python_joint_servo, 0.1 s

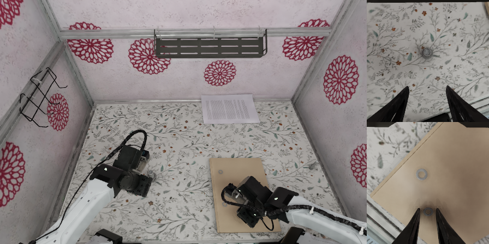R joints 44 60 28 -42 -3 -2, 131 -162 30, 17 23 -96, 74 -67 -3, 30. L joints -21 62 46 -54 1 0, 215 221 116, 34 -13 -93, -37 -93 0, 70. Camera -123 56 882, 64 0 -77, -1 -100 -1
right.servo_j([0.772, 1.040, 0.484, -0.730, -0.054, -0.036])
right.gripper.move(0.030)
left.servo_j([-0.361, 1.075, 0.799, -0.936, 0.010, 0.006])
left.gripper.move(0.070)

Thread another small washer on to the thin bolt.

right.servo_j([0.776, 1.042, 0.460, -0.722, -0.052, -0.032])
right.gripper.move(0.031)
